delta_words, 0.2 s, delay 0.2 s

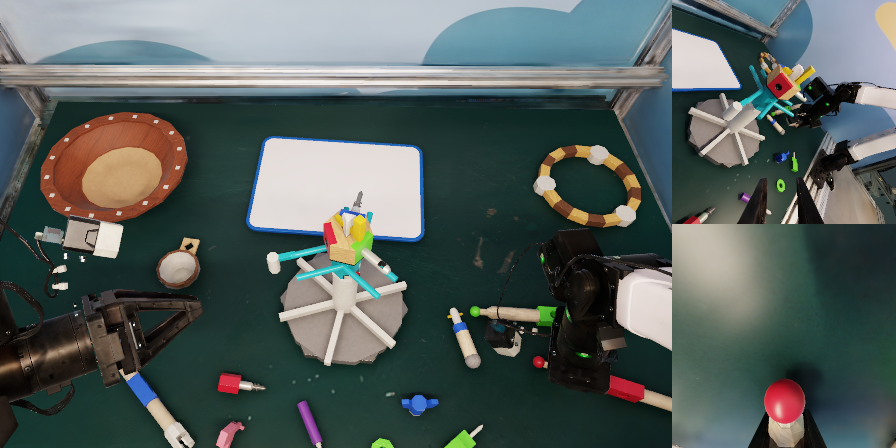R 336 686 202, 23 97 -8, 32 0 95, 18. L -148 469 201, 86 24 45, 47 -71 -52, 23. Camera 703, 1 84 54, 100 -1 0

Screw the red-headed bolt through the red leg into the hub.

R up 23 near 13 tipnear 3 cw 1 tipright 1 close 18 L right 0 tipaway 0 open 1
